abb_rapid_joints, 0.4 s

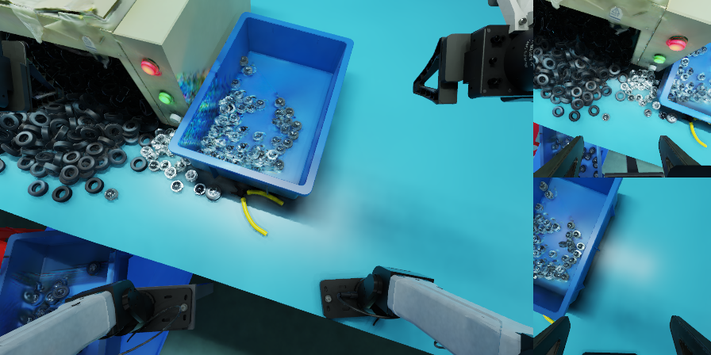R joints -13 77 98 -84 -7 -12, 276 -274 308, 47 2 -88, 1 -100 -2, 92. L joints 12 78 99 -84 6 12, 279 274 306, 46 -1 -89, -2 -100 0, 71. Camera 59 -7 554, 36 -4 -93, -5 -100 3
T_ROB_R: MoveAbsJ [-12.9,77.1,98.2,-84.1,-6.9,-11.8], vmax, fine, tool0;
T_ROB_R: g_MoveTo 92.2;
T_ROB_L: MoveAbsJ [12.4,77.8,98.6,-83.8,6.0,12.2], vmax, fine, tool0;
T_ROB_L: g_MoveTo 70.9;

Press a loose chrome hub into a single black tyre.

T_ROB_L: MoveAbsJ [15.2,77.9,88.4,-80.7,4.6,8.9], vmax, fine, tool0;
T_ROB_L: g_MoveTo 40.9;
